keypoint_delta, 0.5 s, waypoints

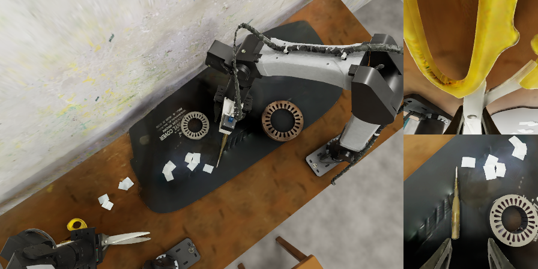R 66 700 169, -25 81 -54, -95 -9 30, 44. L -262 707 -168, 23 97 1, -14 2 99, 21. Camera 764, 0 98 18, 100 0 0

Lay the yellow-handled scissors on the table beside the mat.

R510520493520490491527504484 L498516499500501480492503521
